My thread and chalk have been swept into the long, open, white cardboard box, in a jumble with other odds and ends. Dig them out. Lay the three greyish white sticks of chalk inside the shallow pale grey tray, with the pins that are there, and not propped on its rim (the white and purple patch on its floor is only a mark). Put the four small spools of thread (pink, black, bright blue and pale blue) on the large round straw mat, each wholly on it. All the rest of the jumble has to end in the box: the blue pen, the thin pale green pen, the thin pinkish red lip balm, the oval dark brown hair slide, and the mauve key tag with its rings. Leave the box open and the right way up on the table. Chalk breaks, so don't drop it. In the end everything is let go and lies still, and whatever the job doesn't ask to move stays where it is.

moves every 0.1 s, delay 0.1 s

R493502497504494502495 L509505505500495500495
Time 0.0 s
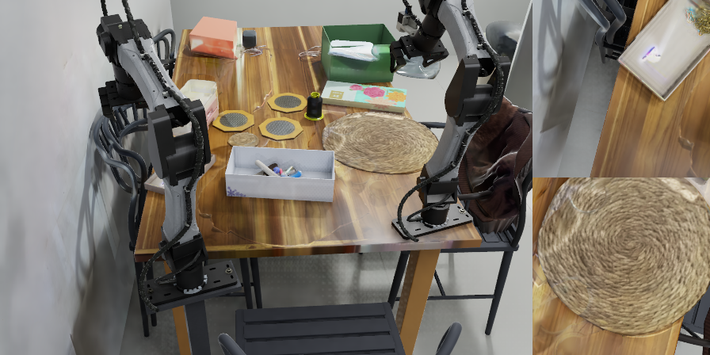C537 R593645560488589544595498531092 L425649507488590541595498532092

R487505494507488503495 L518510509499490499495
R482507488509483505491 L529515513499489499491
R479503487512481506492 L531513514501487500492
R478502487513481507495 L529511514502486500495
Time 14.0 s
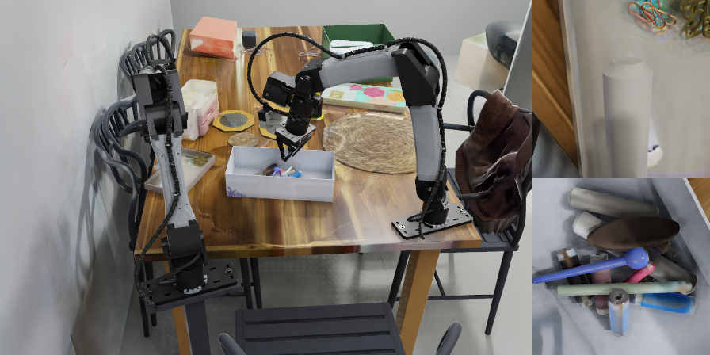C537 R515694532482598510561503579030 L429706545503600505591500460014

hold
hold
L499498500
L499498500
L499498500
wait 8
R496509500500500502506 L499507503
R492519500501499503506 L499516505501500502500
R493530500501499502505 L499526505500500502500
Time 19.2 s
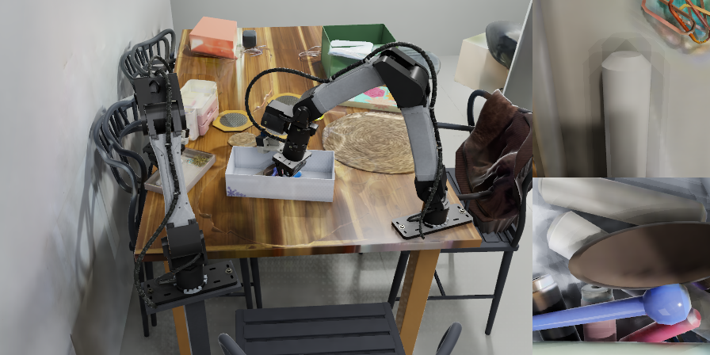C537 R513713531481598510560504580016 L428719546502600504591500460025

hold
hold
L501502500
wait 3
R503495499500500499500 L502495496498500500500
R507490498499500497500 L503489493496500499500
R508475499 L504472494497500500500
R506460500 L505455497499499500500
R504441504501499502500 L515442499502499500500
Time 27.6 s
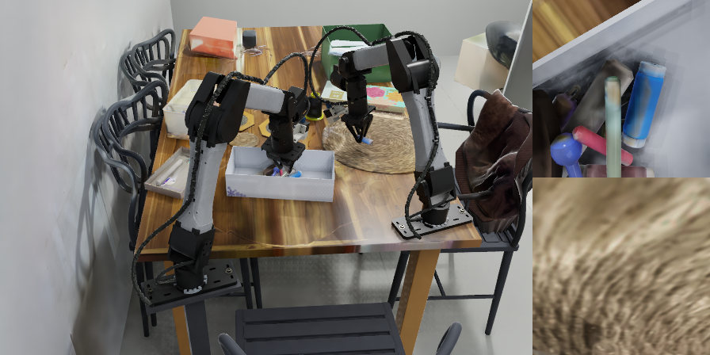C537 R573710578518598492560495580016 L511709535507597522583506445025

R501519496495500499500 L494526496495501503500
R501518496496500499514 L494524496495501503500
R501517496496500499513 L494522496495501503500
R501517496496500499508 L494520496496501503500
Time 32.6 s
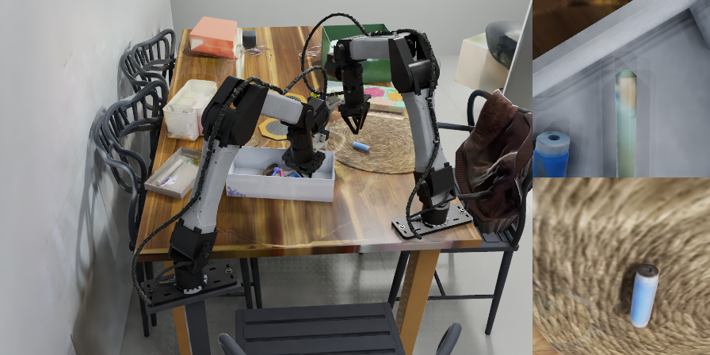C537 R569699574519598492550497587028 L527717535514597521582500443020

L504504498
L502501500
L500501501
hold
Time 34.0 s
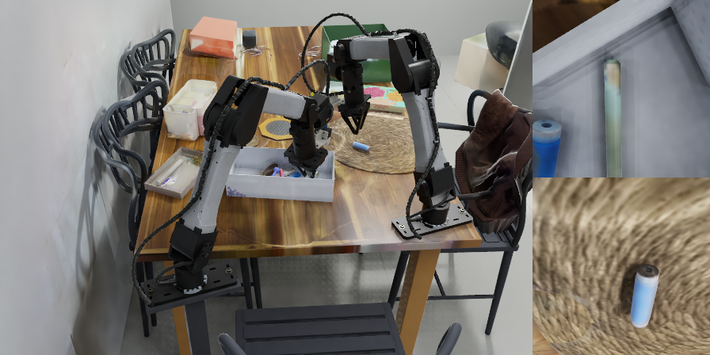C537 R569699574519598492550497587028 L527711533513597518582499443020

R500500499500499500500 L493438504507506493500
R493496494500493501500 L483441505509508491500
R485491489501487502500 L470449505510509490500
R481488485501484503500 L463459502509510491500
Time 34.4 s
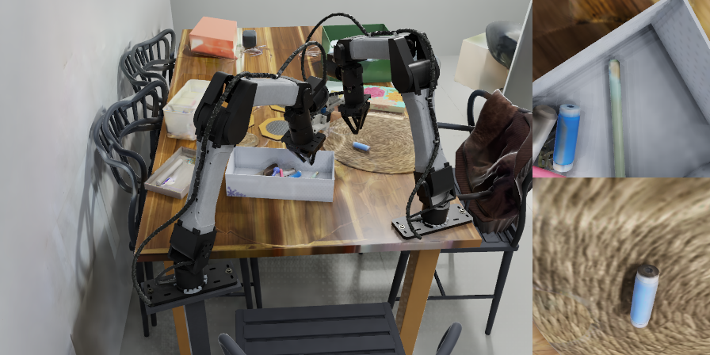C537 R568698574519598493547498588028 L524698534521595522579497439020

R478486483501482503500 L461466501510511490500
R479487484500483503500 L464470501511513489500
R481488484500483502500 L464472500511514488500
R487492487499487501500 L477473502511512490500
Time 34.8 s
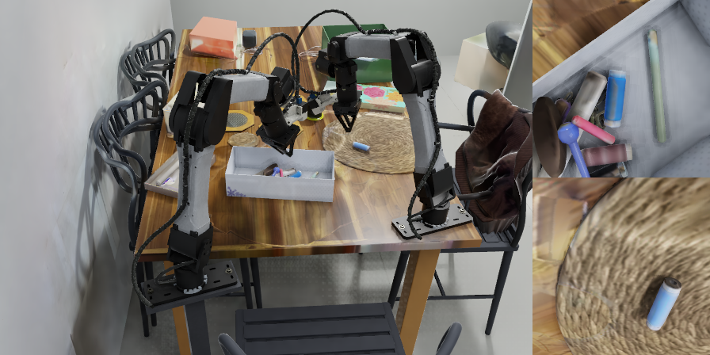C537 R561694570516599498531497595028 L509693534530592524575493434020

R486491486499487502500 L478472502512513489500
R485490485499486502500 L476472501512514488500
R482488483499483502500 L468471498511515487500
R486491486499486502500 L475472501511512490500
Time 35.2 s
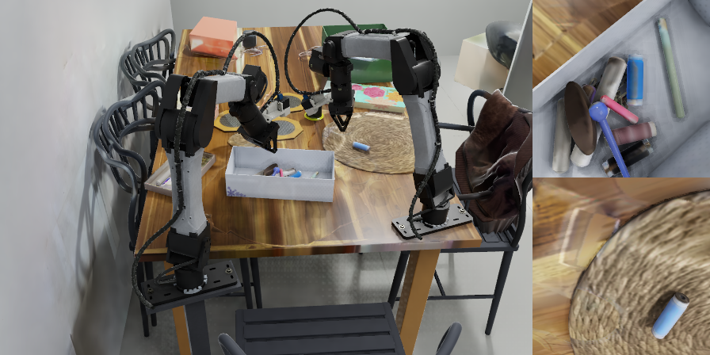C537 R555691566513599501516497599028 L497689535542586527568490428020

R486492487499486502500 L477472498511513490500
R485493487499486502500 L476474494510514489500
R481493485500484503500 L468474492510515487500
R484494487500487503500 L474477493509512490500
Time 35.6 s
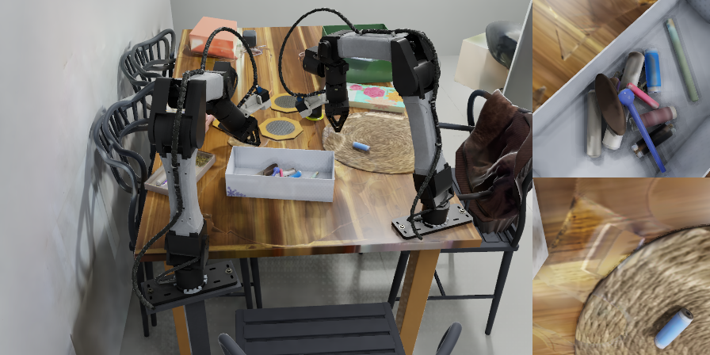C537 R550690563511599503503497600028 L486685537552580530562488423020

R484495488500486503500 L478476490509513490500
R484497489499486503500 L478473489509515489500
R480499486499483503500 L471470490510515487500
R483500489499487503500 L476473494509512489500
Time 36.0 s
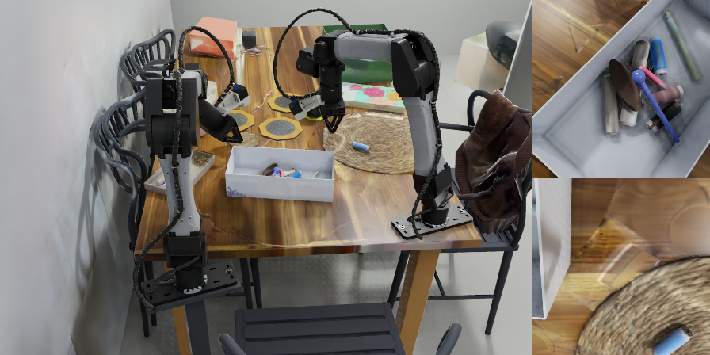C537 R546689560509600503489498599028 L475681536561574530555488418020

R483500489499486503500 L480476495508512489500
R483500489499486503500 L479478494507513488500
R480500487499484504500 L471474497508512487500
R482500489500487503500 L475477496507509489500
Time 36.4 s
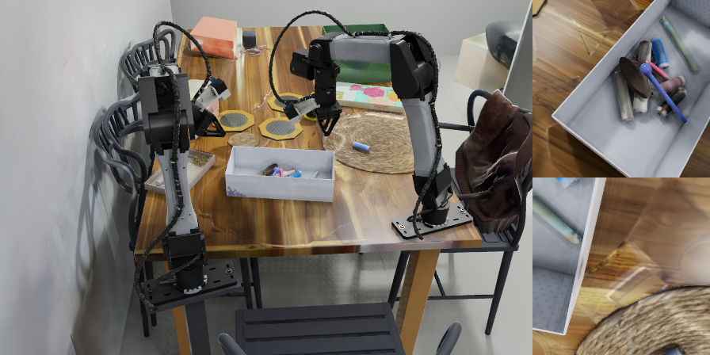C537 R542689557506600503478498598028 L467678538568568528549488413020

R480499488499484504500 L478477496507509489500
R477499486499481504500 L479477498506509489500
R478499487499483504500 L482478500506507490500
R474499484498480505500 L489483496504504492500
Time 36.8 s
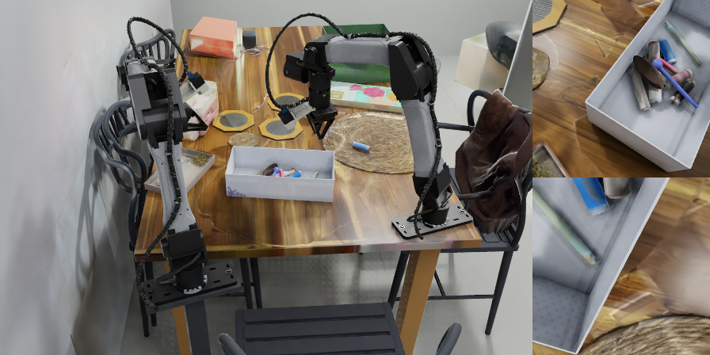C537 R536689553503600503463498593028 L457675541574561529543490410020

R471500483498478505500 L502485491502503493500
R467501480497475505500 L507484492502503494500
R465503478496473504500 L506485495502502495500
R465507478495473503500 L505485496502501496500
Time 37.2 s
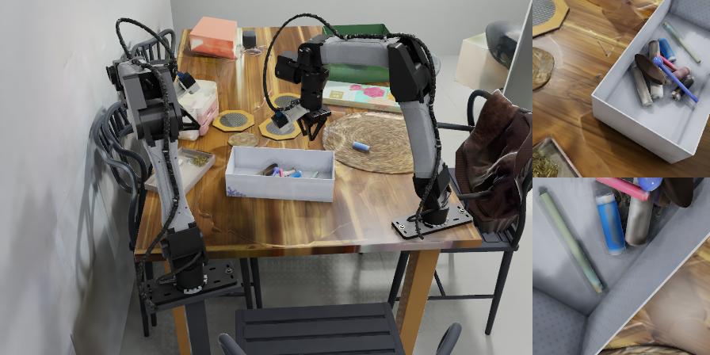C537 R527686549496600503443495582028 L456674539576560527541489409020

R467510478494473502500 L505486497502501496500
R468513475494472500500 L504488498502501496500
R467513474493472500500 L503491498501501497500
R477512479494480499500 L502494499
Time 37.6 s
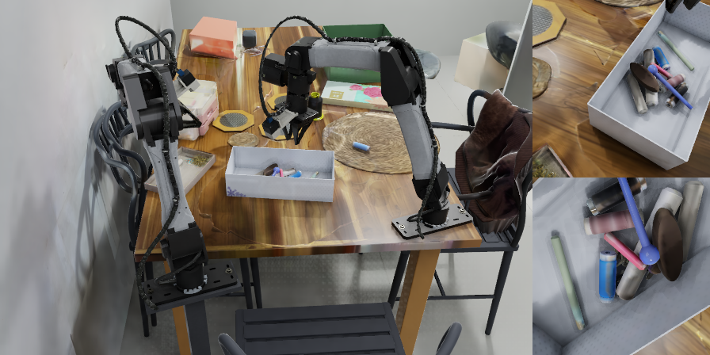C537 R516687543491600499424494564028 L457671539578557527540489409020

R481514481494483498500 L501498499
R485515482495485497500
R482515483495486498500
R484517482495487497500
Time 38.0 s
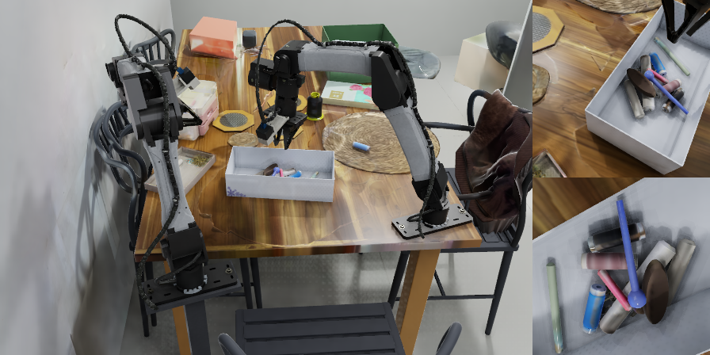C537 R508688539490599495414494551028 L457671539578556527539489409020

R491515487495491497500
R493514489496493496495
R493513490496494496495
R492513490496494497500
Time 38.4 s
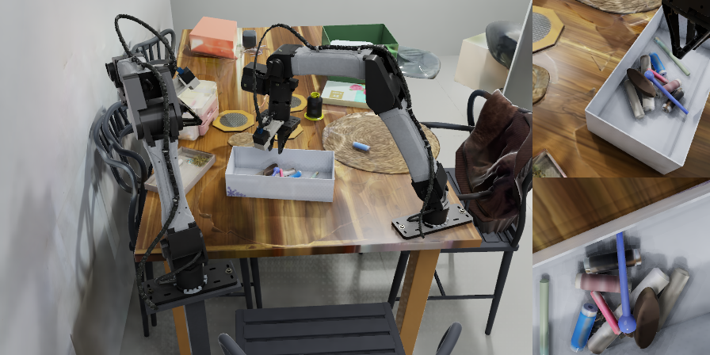C537 R505689537490599494411494545024 L457671539578556527539489409020

R493515489496494496500
R494515489496494496500
R492514490496494496500
R494514490496495496500
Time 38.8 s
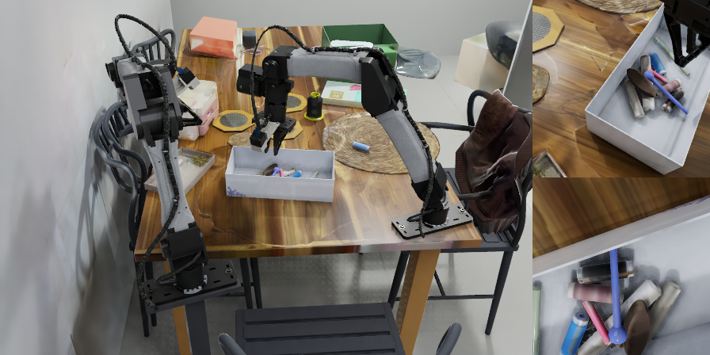C537 R502690536490599493409494541024 L457671539578556527539489409020

R497514491497496496500
R501513492497497496500
R501513494497498496500
R501513494497498496500
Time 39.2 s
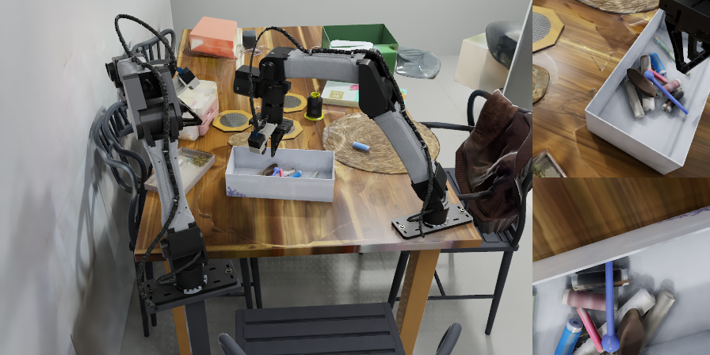C537 R501690535490599492408494539024 L457671539578556527539489409020

R501513494497499496500
R502512495497499496500
R502509496498499497500
R502504498
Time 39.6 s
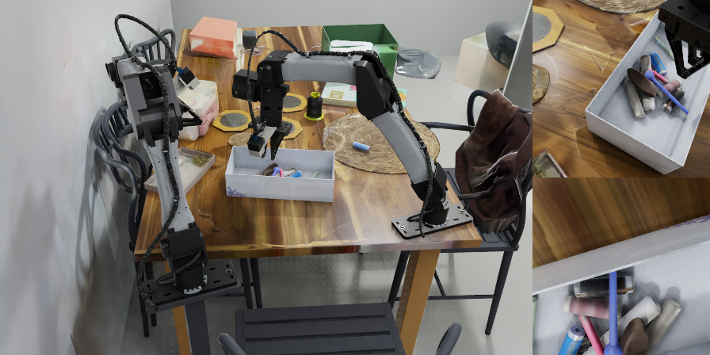C537 R501693534493599490408497539024 L457671539578556527539489409020

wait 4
R499511502499500498500
R497522504498501496500
R497533505498501495500
R497536505499501496500
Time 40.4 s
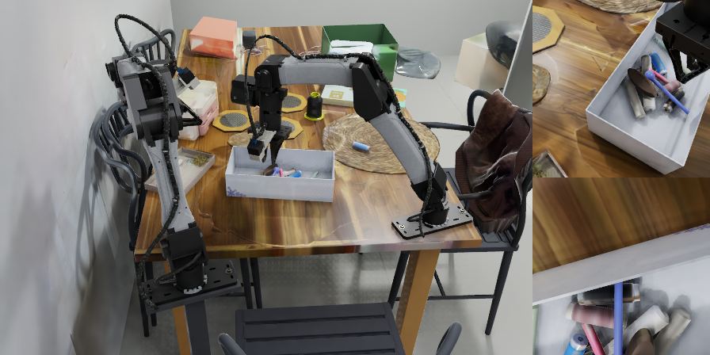C537 R502701533499599487408504538024 L457671539578556527539489409020

R497528506
R496521506
R495518507501501502500
R495516507
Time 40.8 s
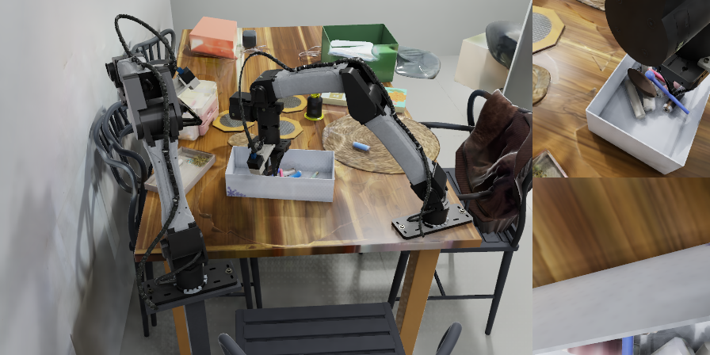C537 R503707533501599486408507538024 L457671539578556527539489409020

R495512506
R497512505
R497511505
R498511505
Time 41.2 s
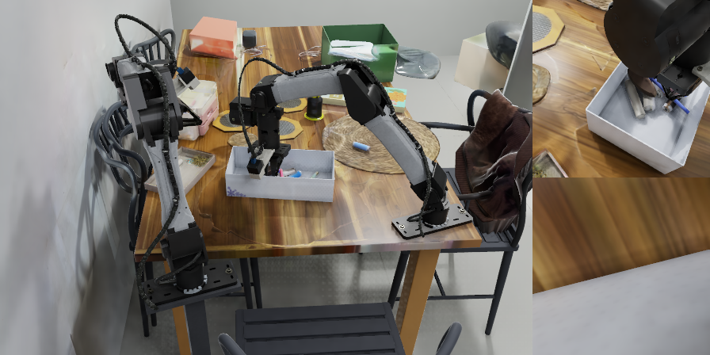C537 R503711533501599486408507538024 L457671539578556527539489409020

R497509506
R497507506
R497507505
R497505505
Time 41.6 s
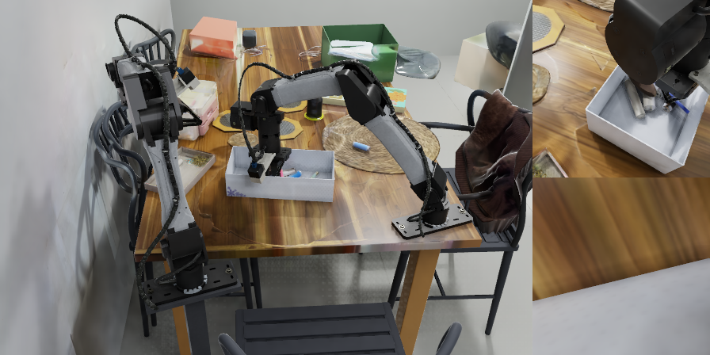C537 R503713533501599486408507538024 L457671539578556527539489409020

R497504505
R497504505
R497504505
R497504505501501501495
R497504505501501501495
R498504505501501501491
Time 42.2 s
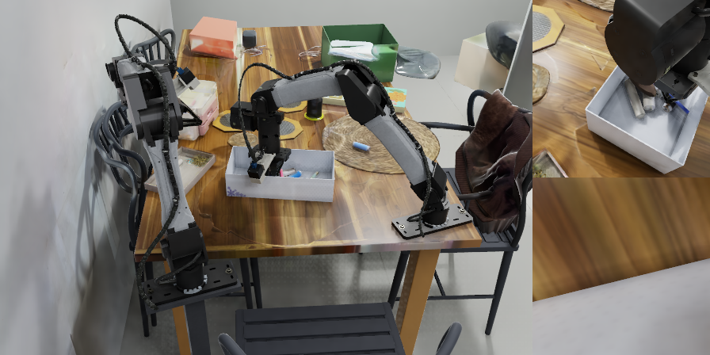C537 R503713533500599486408506538020 L457671539578556527539489409020

R499504504501501500491
R500504503500500500492
R502503502500500499494
R503503501500500499495
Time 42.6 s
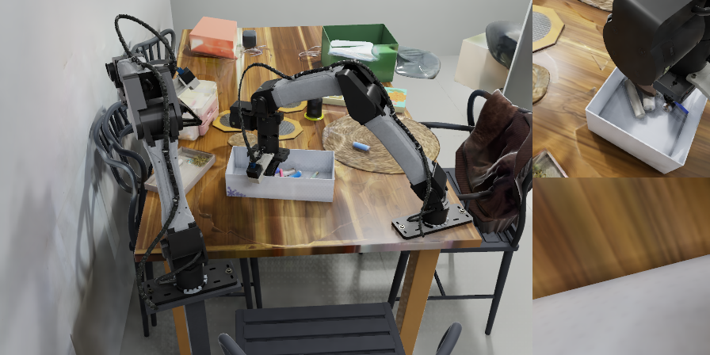C537 R501713534498599487408504538008 L457671539578556527539489409020

R504503501500500498495
R504503501500500498495
R504503501500500498495
R504503501500500498506
R504503500
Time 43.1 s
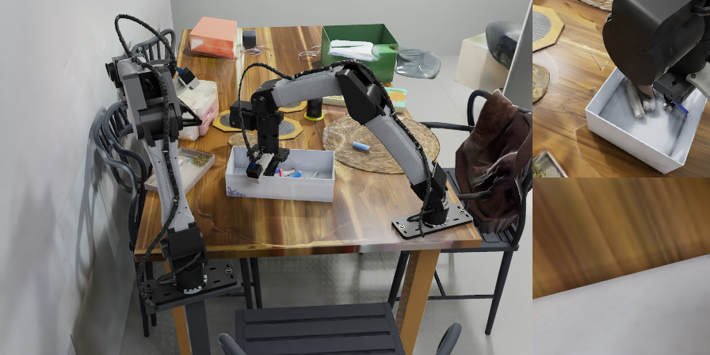C537 R501713534498599487408504538008 L457671539578556527539489409020

R504503501
R503503500
R503503500
R503503501
R503503501
R503503501
R503503500
R503503500
R505497500499500497500
R507491499499500497500
R505480500499500498500
R503468501500500500500
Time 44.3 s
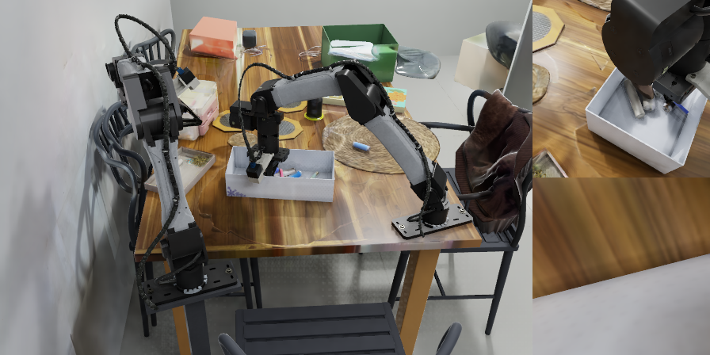C537 R503713533501599486408506538008 L457671539578556527539489409020

R508462502500499504500
R512458502501499508500
R525462500500499510500
R530461499500500513500
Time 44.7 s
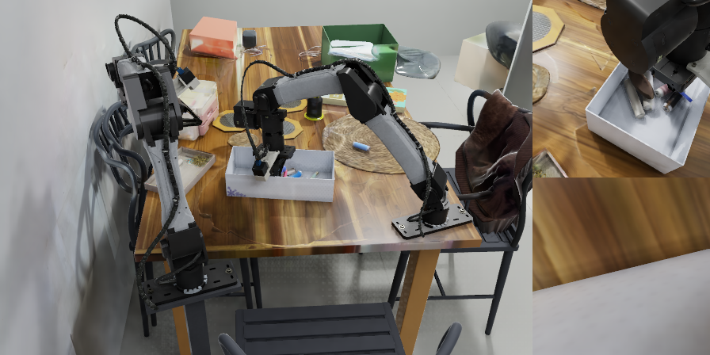C537 R513711533506598482409513538008 L457671539578556527539489409020

R521463500501499515500
R517468501502499517500
R517474501502499517500
R514477500501499515500
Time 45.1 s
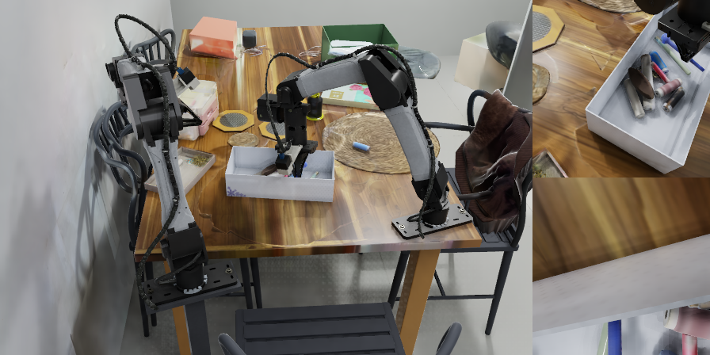C537 R525708532503598480409511539008 L457671539578556527539489409020

R510480503502500516500
R506487504503500516500
R503498502502500514500
R495504503503499513500
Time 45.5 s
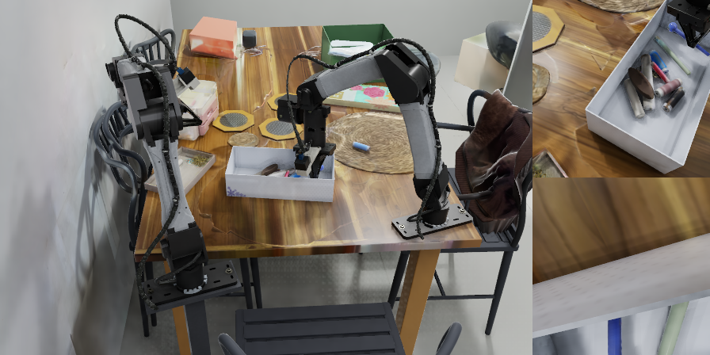C537 R535711531500598478409509540008 L457671539578556527539489409020

R485505504503499513500
R482504504504499512500
R481499505503499511500
R484497504503500509500
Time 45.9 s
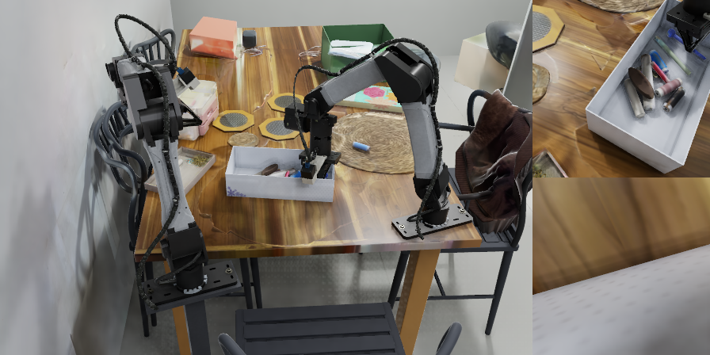C537 R536717531497598479408506540008 L457671539578556527539489409020

R484493504502500509500
R484493504502500509500
R484493504502500509500
R484493504502500509500
R484493504502500509514
R484493504502500509511
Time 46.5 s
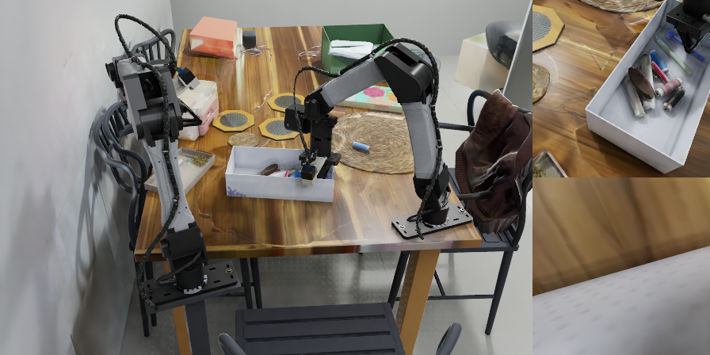C537 R535717531497598479408506540010 L457671539578556527539489409020

R485494503502500508508
R489494502502499506500
R489494502502499506500
R489494502502500506500
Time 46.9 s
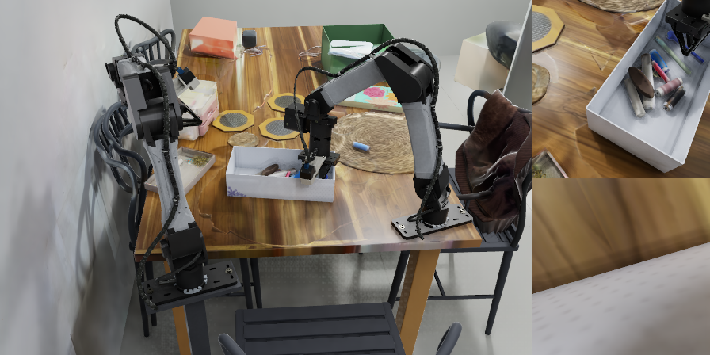C537 R535716532496598479408505540018 L457671539578556527539489409020

R489494502502500506500
R489494502502500506500
R490493501501500506500
R491493501501499505500
R494486499500499504500
R496478498500500503500
R496459497499500503500
R497441497
R487425498500500504500
R479418498501499505500
R469431496501497504500
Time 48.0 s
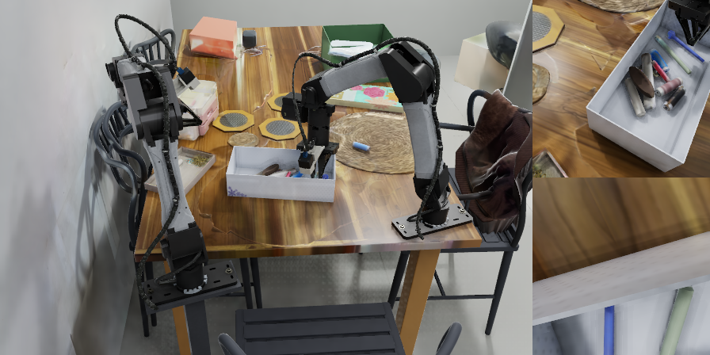C537 R530700534495598480408503539018 L457671539578556527539489409020

R465449491500496502500
R465469486498496498500
R463483487497497497507
R462484490498497499507
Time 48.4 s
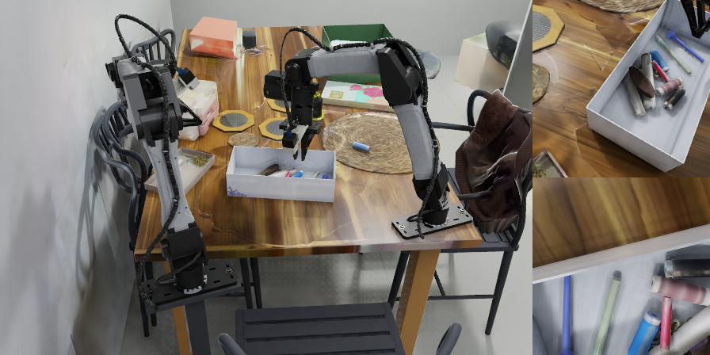C537 R519694533498598479406505534021 L457671539578556527539489409020

R464483492
R473482492500498502500
R478484491500499503524
R481486492500499503524
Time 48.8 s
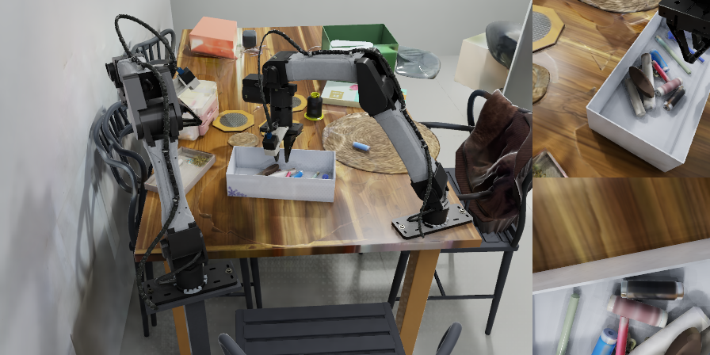C537 R508695533500598478405507531042 L457671539578556527539489409020

R481487493500499503513
R482488493500499504500
R484487493501500504500
R487486492501500504519
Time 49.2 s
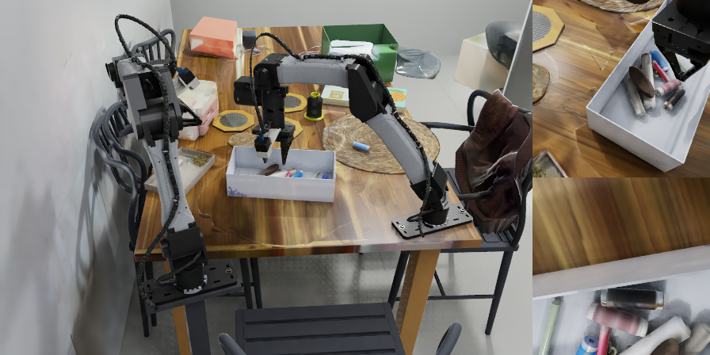C537 R505696533501597478405508530048 L457671539578556527539489409020

R486485493501500505519
R485486494501500505510
R485487495501500505500
R487487494501500505500
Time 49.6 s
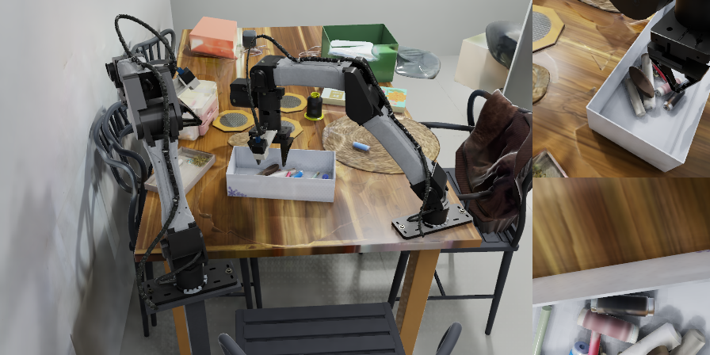C537 R502697533501598478405507529067 L457671539578556527539489409020

R490485494500500504500
R492483494501500504500
R492483494501500505500
R494483493501500505500
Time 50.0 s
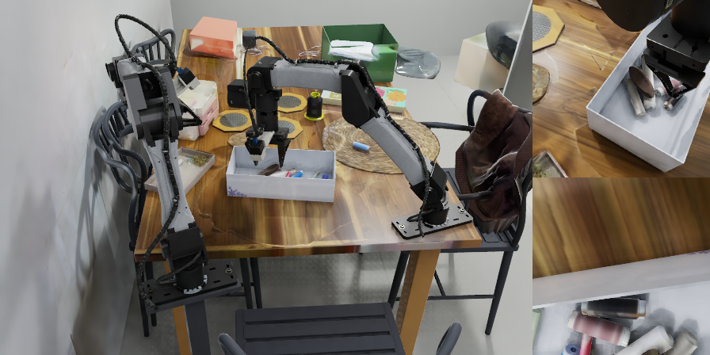C537 R501698533501598478405508529067 L457671539578556527539489409020

R494483493501500505500
R494484494500500504500
R495484497500501505500
R497485499500501504500
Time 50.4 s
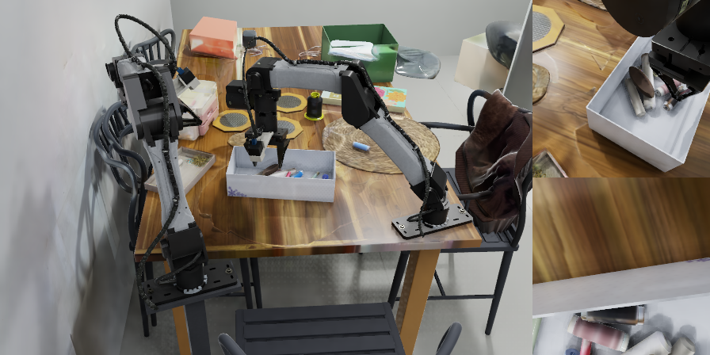C537 R500696531500598478404506528067 L457671539578556527539489409020

R500490499
R500492500
R500494500
R500496501
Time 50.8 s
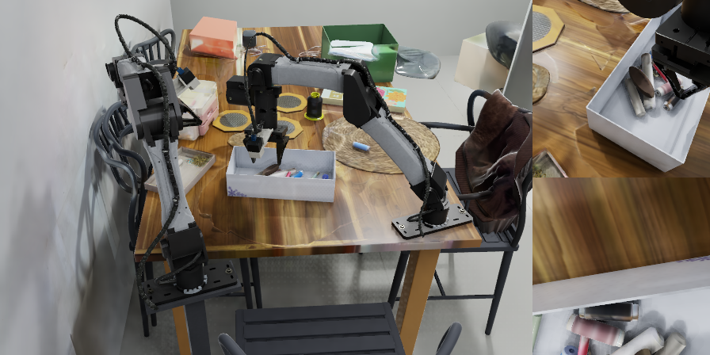C537 R500694531498598478404504529067 L457671539578556527539489409020

hold
hold
hold
hold
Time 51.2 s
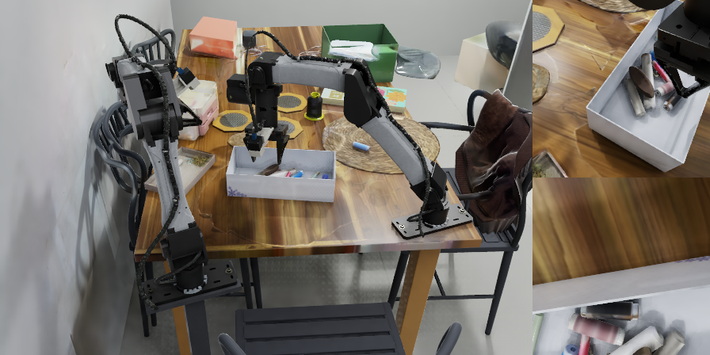C537 R500694531498598478404504529067 L457671539578556527539489409020

hold
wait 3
R499512501
R499522502500499499500
R501535502500499498500
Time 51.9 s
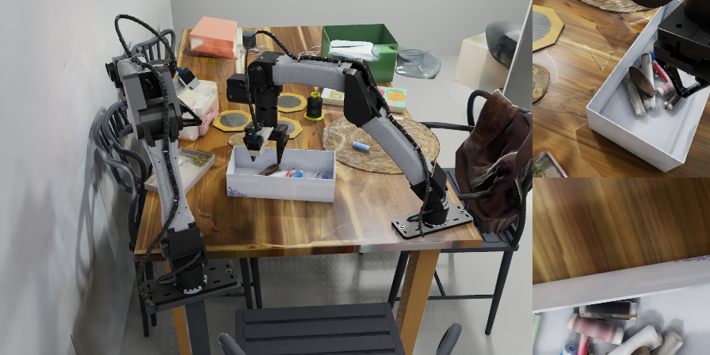C537 R500695531498597478404505529067 L457671539578556527539489409020

R501541502500499498500
R499532503
R497528504
R497525504502498502500
